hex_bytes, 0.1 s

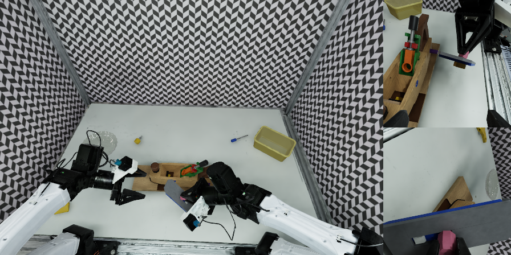R -12 670 261, -77 61 19, -49 -75 45, 16. L -159 633 288, 91 42 5, 11 -11 -99, 77. Camera 817, 1 76 65, 100 -1 0

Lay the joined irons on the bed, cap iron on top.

7F68157FA79B84F7B0FFF86683D81B7DC84E84C2C3
